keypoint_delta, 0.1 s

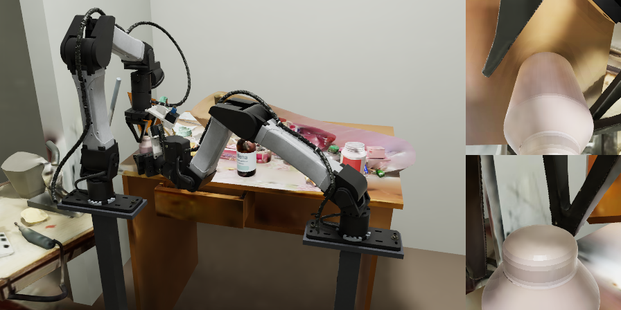R -256 512 1229, -58 2 81, 81 -1 58, 85. L -272 457 1240, -5 100 0, -27 -1 -96, 47. Camera 549, 0 39 92, 100 0 0

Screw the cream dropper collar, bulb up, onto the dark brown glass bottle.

R499498497501500502502500501 L502498498513500492509500503
